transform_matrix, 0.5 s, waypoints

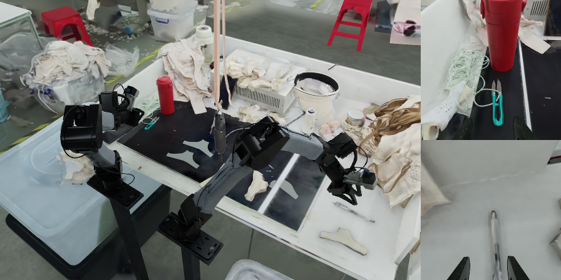R 407 -555 60, 4 -75 -66, -99 5 -11, 38. L 283 308 117, 88 18 -44, 18 -98 -4, 41. Camera -423 -553 944, 60 43 -68, 58 -82 0
right matrix: -0.113 -0.993 0.036 0.407 -0.663 0.048 -0.747 -0.555 0.740 -0.108 -0.664 0.060; gripper: 0.038
left matrix: 0.445 0.178 0.878 0.283 0.042 -0.983 0.178 0.308 0.895 -0.043 -0.444 0.117; gripper: 0.041

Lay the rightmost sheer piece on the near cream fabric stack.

right matrix: -0.360 -0.928 0.094 0.376 -0.919 0.336 -0.204 -0.413 0.158 -0.160 -0.974 0.078; gripper: 0.050
left matrix: 0.444 0.178 0.878 0.283 0.042 -0.983 0.178 0.307 0.895 -0.042 -0.444 0.117; gripper: 0.042
